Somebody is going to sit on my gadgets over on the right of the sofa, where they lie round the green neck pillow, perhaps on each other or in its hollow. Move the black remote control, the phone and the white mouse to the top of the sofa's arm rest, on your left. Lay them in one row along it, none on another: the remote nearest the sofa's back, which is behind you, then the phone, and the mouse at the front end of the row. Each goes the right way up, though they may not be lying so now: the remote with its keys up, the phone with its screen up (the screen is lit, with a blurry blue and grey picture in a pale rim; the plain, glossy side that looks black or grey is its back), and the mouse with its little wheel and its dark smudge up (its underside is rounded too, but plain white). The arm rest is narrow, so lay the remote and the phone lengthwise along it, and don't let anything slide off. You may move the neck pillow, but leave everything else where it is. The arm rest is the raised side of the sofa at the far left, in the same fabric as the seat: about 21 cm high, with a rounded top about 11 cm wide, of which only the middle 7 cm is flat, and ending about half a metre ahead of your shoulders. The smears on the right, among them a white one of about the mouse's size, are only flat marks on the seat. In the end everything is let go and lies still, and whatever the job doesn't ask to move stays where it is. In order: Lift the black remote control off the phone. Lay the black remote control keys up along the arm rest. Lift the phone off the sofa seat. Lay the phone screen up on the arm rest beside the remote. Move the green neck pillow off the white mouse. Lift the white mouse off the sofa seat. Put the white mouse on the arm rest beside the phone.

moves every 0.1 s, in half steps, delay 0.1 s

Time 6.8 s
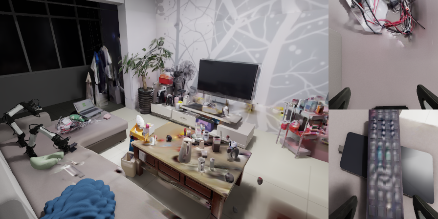C523 R189834720512582557596504473061 L049763822532587538577500436094

R503500500499500498460
R503500500499500498460
R502500499500500500460
R502500499499500498460
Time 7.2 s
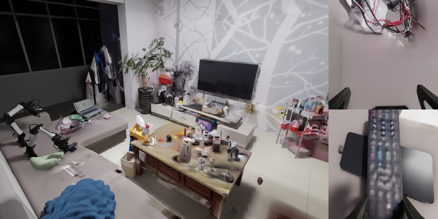C523 R189834720512582557596504473046 L049763822532587538577500436094

R503494500 L507502502499496498486
R504488499499500496490 L513504502496494498486
R507474499501500492490 L528512505493486498493
R507460499500500487490 L545516506490480498500
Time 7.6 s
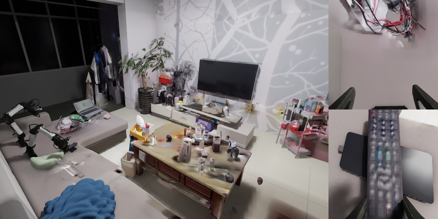C523 R189834720513582556596504473046 L050764822531587537578499438081

R502442506498498483490 L563522506488470495500
R499426514499498480490 L573524509488460492500
R484416524497498479490 L588526511490448488500
R464420538497498481490 L600530512491440487500
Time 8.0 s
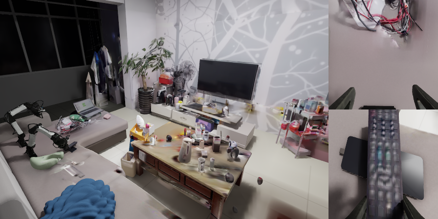C523 R190826720519581556596496474046 L061770820527591532585493447081

R438430553498496489490 L613536506491436487500
R427438562498498491490 L619538504491432487500
R412446573498498494490 L618536494494438487500
R400454580 L613532488497444487500
